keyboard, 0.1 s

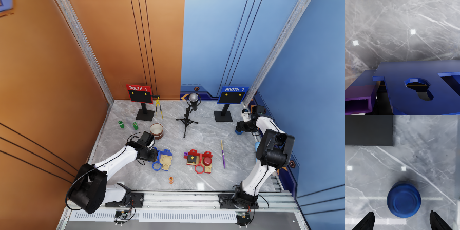R 477 826 542, 1 93 38, 100 0 -1, 69. L -137 847 353, 18 95 23, 97 -14 -21, 51. Camera 892, 0 78 63, 100 1 0

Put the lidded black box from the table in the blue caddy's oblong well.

R> x1 L> a2 f2 s1 k1 x7
